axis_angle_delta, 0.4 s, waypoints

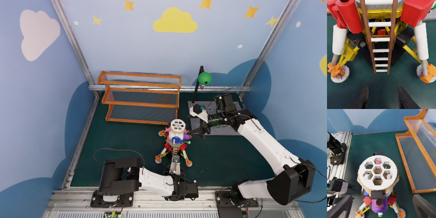R 268 -67 278, 13 85 -52, 99 -14 1, 90. L 143 1 63, 82 -7 -57, -9 -100 -1, 44. Camera -138 74 882, 64 -2 -77, 0 -100 2

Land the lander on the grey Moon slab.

right position: -0.3 1.9 0.5; rotation: 0.73 0.22 0.65 2.7; gripper: 9.3
left position: 0.0 0.3 1.1; rotation: -0.70 -0.71 0.10 1.5; gripper: 4.4
